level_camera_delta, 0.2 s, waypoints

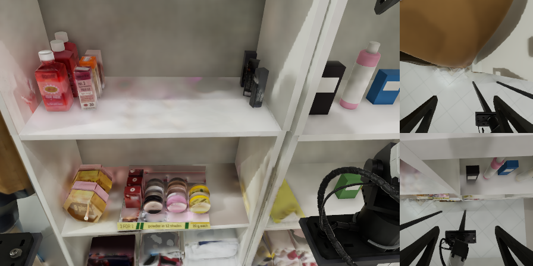R 327 85 457, -3 88 47, 100 0 7, 94. L -511 86 457, -5 88 48, 100 1 9, 94. Camera 769, 3 60 80, 100 -5 0

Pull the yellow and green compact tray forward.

R489527489509496499500 L515513481508497499500
